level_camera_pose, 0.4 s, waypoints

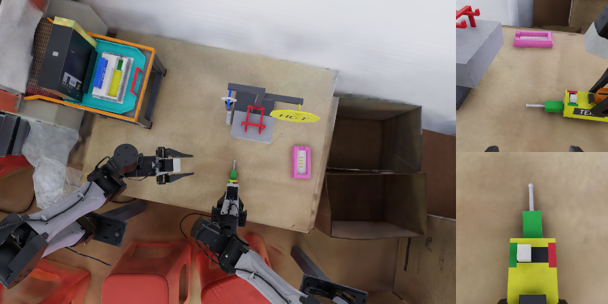R 6 970 -78, 9 72 69, 99 -1 -11, 30. L -116 878 17, 95 31 4, 4 0 -100, 46. Camera 1010, 0 100 6, 100 0 0
R502742230509572569599499489030 L471719254595531504504500400046

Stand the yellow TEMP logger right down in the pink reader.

R538731234498564577600502501000
